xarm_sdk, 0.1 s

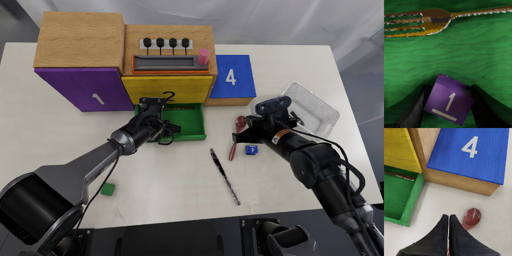R 321 -222 209, 62 15 -77, 24 -97 0, 0. L 361 45 30, 26 -3 -97, -9 -100 0, 42. Camera 150 -6 707, 29 -10 -95, -5 -99 9
right.set_servo_cartesian([321.3, -222.3, 208.9, 179.8, -39.8, 13.7])
right.set_gripper_position(0)
left.set_servo_cartesian([360.6, 45.1, 30.1, 179.9, -15.1, -5.4])
left.set_gripper_position(360)

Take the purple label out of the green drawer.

right.set_servo_cartesian([321.3, -222.3, 208.8, 179.8, -39.8, 13.8])
right.set_gripper_position(5)
left.set_servo_cartesian([359.5, 44.8, 48.9, 179.9, -15.0, -5.4])
left.set_gripper_position(0)
